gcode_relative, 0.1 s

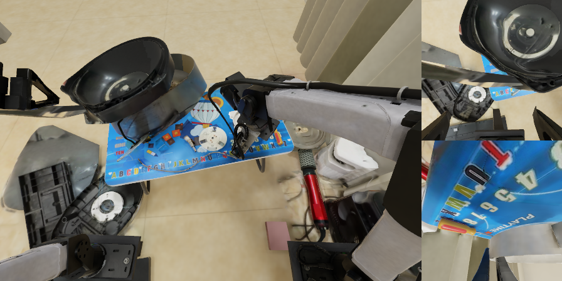R 374 -140 59, 37 -32 -87, 62 78 -2, 6. L 273 351 299, 45 -2 -89, -1 -100 1, 92. Camera 63 2 542, 47 3 -88, 3 -100 -2

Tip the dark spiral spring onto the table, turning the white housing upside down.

T1 G91 G1 X0.1 Y3.0 Z1.9 A1.3 B0.6 C-1.2 S0.0
